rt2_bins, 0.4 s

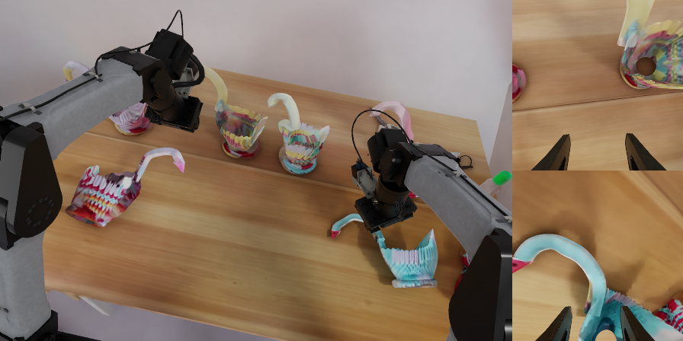R 371 -273 80, 7 -23 -97, 50 -83 23, 47. L 487 198 144, 43 -12 -90, -10 -99 8, 53. Camera -3 -1 715, 57 2 -82, 18 -98 10

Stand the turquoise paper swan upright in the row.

0 129 128 128 128 127 128 127 98 149 131 137 166 114 106
